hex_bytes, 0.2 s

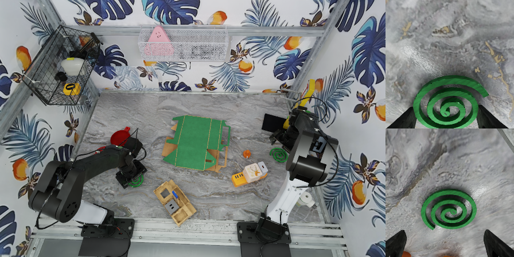R 408 853 452, 0 100 -1, 62 -1 -78, 92. L -271 890 328, 0 100 0, 72 0 69, 72. Camera 903, -1 83 56, 100 1 0

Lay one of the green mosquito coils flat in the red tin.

80080080080080080000083A8206DA8127F88423A0
